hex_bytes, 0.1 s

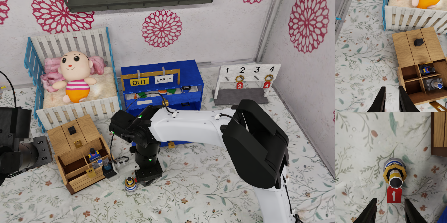R -71 698 354, -13 99 -6, -34 1 94, 43. L -342 583 363, -20 79 57, 94 -1 35, 21. Camera 745, 0 76 66, 100 0 0

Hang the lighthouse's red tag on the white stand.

7FA7FE82880080080086B800800800800800800C58
